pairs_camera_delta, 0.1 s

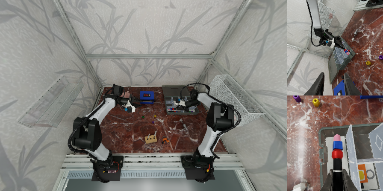R 310 121 839, -62 45 65, 9 -78 62, 14. L -21 60 667, 98 16 13, -19 91 37, 32. Camera 798, -1 -63 -77

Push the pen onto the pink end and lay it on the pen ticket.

R: position x=+0 y=+10 z=+13 rotation rx=-0.5 ry=+1.7 rz=-0.7 grip=-14 | L: position x=+0 y=+0 z=+0 rotation rx=-0.1 ry=+0.0 rz=+0.0 grip=+1
